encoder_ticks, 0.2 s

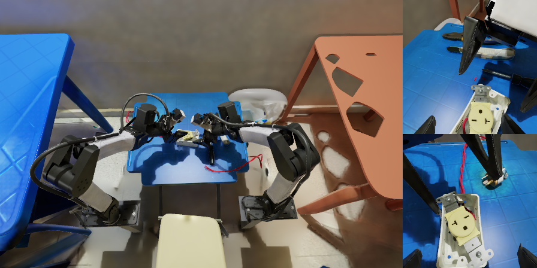R joints 28 98 48 4 -36 -37, 318 -33 81, 24 79 -57, 97 -22 10, 91. L joints -28 93 45 12 32 25, 326 32 110, 35 -79 -50, -93 -37 -6, 61. Camera -159 -20 910, 49 -3 -87, -4 -100 1
2362,3159,2598,2096,1643,1628,91,1724,3107,2560,2182,2416,2333,61

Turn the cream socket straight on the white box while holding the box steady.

2352,3174,2624,2082,1600,1594,92,1715,3130,2574,2205,2445,2347,60
